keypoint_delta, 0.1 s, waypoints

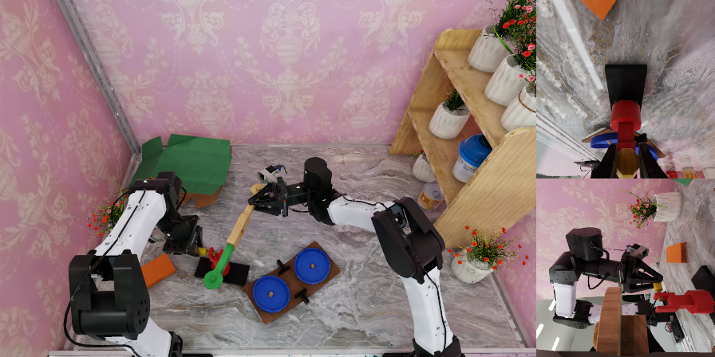R -42 700 473, -97 3 -24, 4 100 -5, 17. L -190 775 376, 31 95 -8, 18 2 98, 21. Camera 891, 0 78 62, 100 0 0

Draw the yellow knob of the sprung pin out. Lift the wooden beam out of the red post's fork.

R535470500497497523494485528 L503499496511498513506497484
